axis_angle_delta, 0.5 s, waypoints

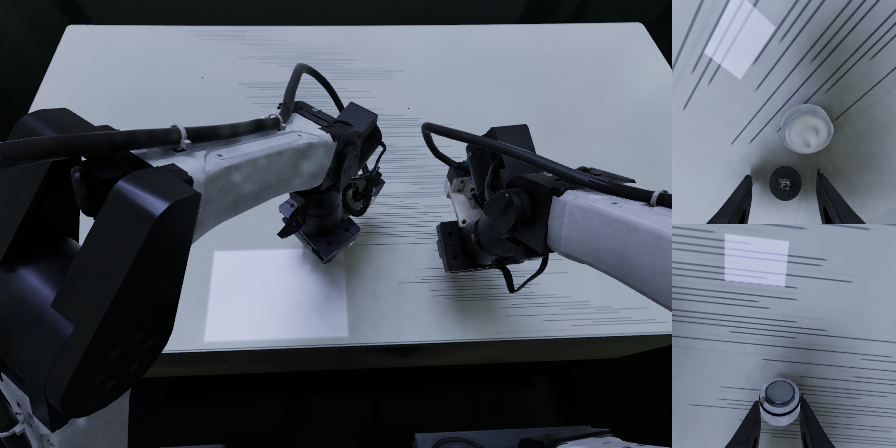R 283 -201 37, 22 2 -97, 10 -100 0, 26. L 316 2 17, 0 0 -100, -77 -64 0, 45. Camera 64 0 561, 47 -4 -88, -5 -100 3

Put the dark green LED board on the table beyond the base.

right position: 0.0 0.0 0.0; rotation: 0.88 0.32 0.35 0.1; gripper: 0.0
left position: 0.0 0.0 -0.1; rotation: 0.97 0.22 -0.01 0.4; gripper: 3.3
